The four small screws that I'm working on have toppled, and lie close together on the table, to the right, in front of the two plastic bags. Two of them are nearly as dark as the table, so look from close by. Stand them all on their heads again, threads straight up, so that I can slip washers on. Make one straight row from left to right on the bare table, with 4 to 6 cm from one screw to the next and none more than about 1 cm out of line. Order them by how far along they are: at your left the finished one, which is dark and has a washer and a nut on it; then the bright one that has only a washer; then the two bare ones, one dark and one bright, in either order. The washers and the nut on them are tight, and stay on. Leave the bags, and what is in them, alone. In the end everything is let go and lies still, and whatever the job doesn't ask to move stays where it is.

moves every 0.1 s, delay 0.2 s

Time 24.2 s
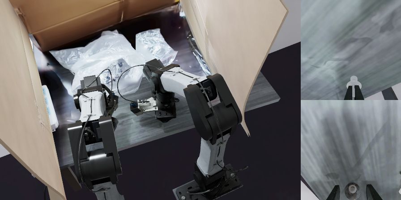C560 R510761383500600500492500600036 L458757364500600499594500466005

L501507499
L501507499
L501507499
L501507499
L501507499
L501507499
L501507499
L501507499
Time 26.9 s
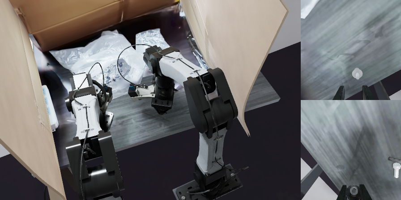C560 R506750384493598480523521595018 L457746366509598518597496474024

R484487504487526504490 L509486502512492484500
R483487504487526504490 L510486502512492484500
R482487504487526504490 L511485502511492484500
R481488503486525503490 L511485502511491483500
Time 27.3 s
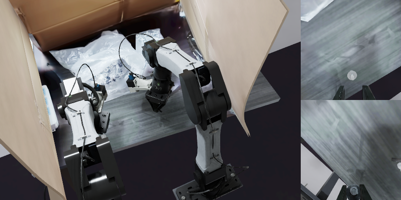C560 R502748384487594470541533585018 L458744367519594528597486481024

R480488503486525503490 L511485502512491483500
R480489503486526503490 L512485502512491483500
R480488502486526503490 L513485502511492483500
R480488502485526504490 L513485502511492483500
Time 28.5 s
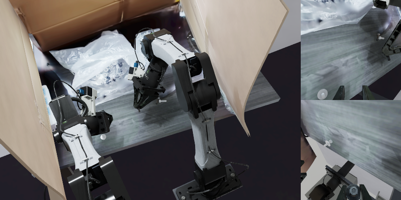C560 R485742383454573450577561519018 L465736371542567561586450496024

R481495496481525503490 L512490500508492481500
R483494495480525502490 L512492500508492481500
R483491495480525502490 L513493499507492481500
R488489496485518502490 L511495497503494485500
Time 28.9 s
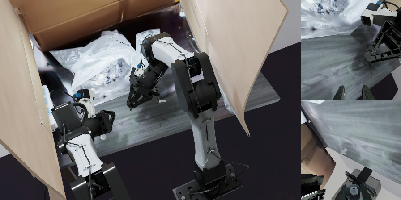C560 R479743384441565452577563491018 L467735373544553572579439496024

R489485495486517502490 L510496497502495485500
R489484497489516503490 L507496499504495487500
R490484496490515503490 L507497499504496488500
R492484495490515503490 L508500499501498490500
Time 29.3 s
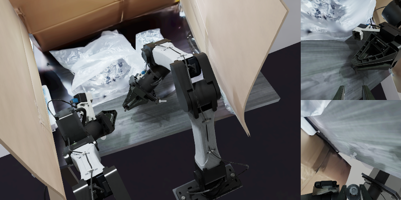C560 R476744384431557455572560466018 L468734375544542580571429498024

R492485495490514503490 L509501501500500493500
R492485494489514503490 L509504502499501495500
R493486494490512502490 L508506501499501496500
R495485493493508502490 L506505499
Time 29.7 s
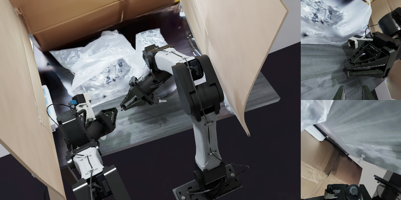C560 R474744384425553460566559453018 L469733376545538581567426498024

R496485494496504502490 L505503498
R497486495 L504503497
R497487495 L503503497
R497487496 L503503497
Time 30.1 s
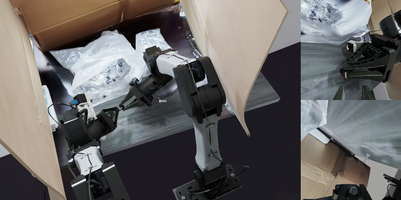C560 R473744384423551462563554445018 L470734376545538581565424499024

R498489497 L503502497
R499494498 L503502498
L502500499
L502499499
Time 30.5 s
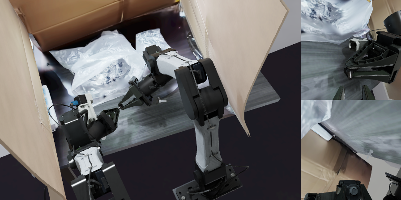C560 R472740383422550463562556445018 L470735376545538581565424499024

hold
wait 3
L501502503499498503500
L500505506497496505500
L498505505498496505500
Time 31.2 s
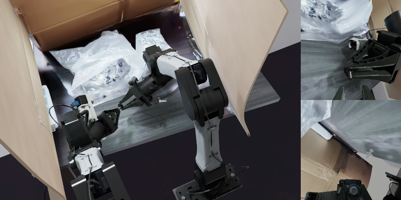C560 R472740382422549463562556445018 L472735376546538580565424498024

L495504507498493505500
L496504508497492505500
L497504509497492505500
L495504509498491505500
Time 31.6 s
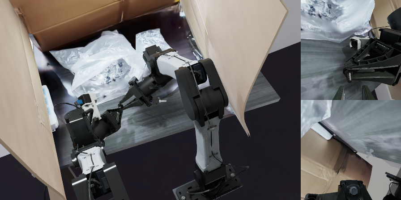C560 R472740382422549463562556445018 L474737377543542580568427502024

L493502509498491505500
L494504509498491505500
L493503506498492504500
L492501505499493503500
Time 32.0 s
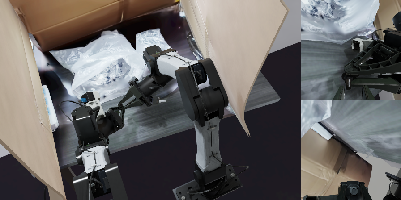C560 R472740382422549463562556445018 L474738379538545581570429506024

L492501503499495503500
L493500503499496502500
L494499502500497502500
L495499502500497502500
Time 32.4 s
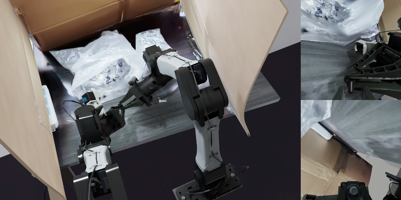C560 R472740382422549463562556445018 L474738380535546582571430509024

L496499502
L497499502
L498498501
L499498501
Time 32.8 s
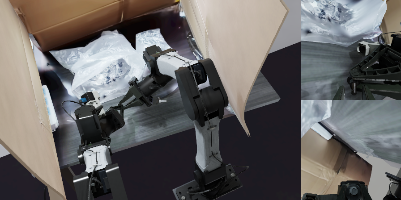C560 R472740382422549463562556445018 L473738380532547582571431511024

L500497501
L500497501
L500497501
L500498501
L500498501
L500498501
L500498501
L500498501
L500498501
hold
L500498501
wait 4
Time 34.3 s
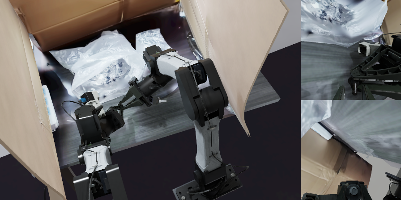C560 R472740382422549463562556445018 L472738380532547582572431511024

L500499501501500500476
L500499501500500500476
L500499501500500500494
hold
hold
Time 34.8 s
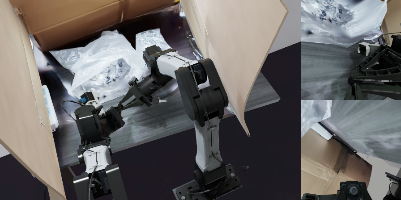C560 R472740382422549463562556445018 L472738380532547582572431511005

hold
R500500500500500500519
R500500500500500500519
R500500500500500500515
L500502499
L500502499
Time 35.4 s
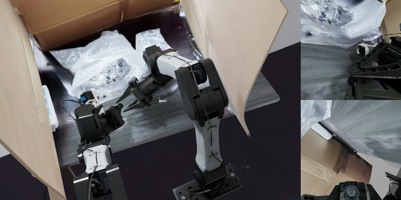C560 R472740382422549463562556445036 L472737381532546583572431511005

L500503499
R506497503 L498501495
R511494506 L495499492
R515490510 L494495487
R517487517504500501500 L492492484
R518491523509500495484 L490493483495501504496
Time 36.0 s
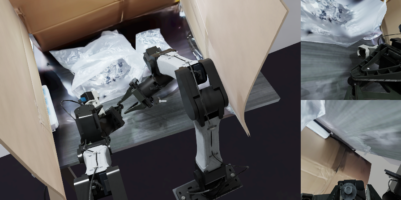C560 R475739381423549460563553443036 L472737379532548582571431513005

R519498524512499489484 L489497482488501507496
R521503525514498483492 L484495487486502510496
R525506526514498480500 L476491493488501514496
R528508528515499478500 L471495493487500515496
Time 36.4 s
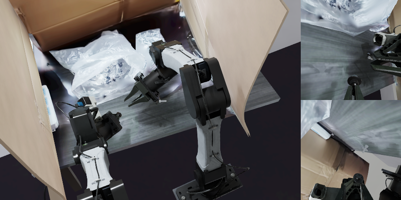C560 R479737385427557463567552447020 L470737371532561572571434524005

R531510530515499478500 L469502492485500515496
R533511530514499477500 L468509490482500514496
R534512531514499477500 L467512489481500514496
R534514531514499476500 L466513490481500514496
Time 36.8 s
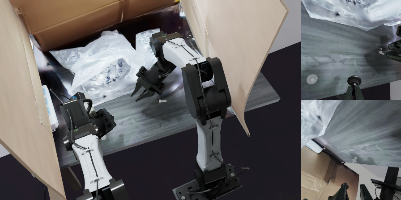C560 R486739392443577472579543456020 L463736367525579557578449537005

R535517530513500475500 L466514490481500514496
R533519529512500475500 L468516489480500514496
R532520528512500475500 L470518489479500514496
R530522527512500475500 L473521490479499514496
